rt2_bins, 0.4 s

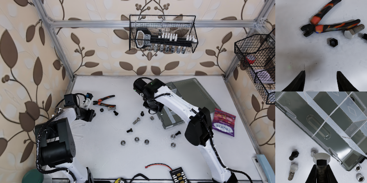R 384 -24 110, 26 -21 -94, -45 -89 8, 15. L 384 361 55, 52 -19 -83, -35 -94 0, 54. Camera -121 64 881, 63 2 -78, 1 -100 -1

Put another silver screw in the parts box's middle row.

0 163 101 131 132 132 165 255 128 128 128 128 128 128 108
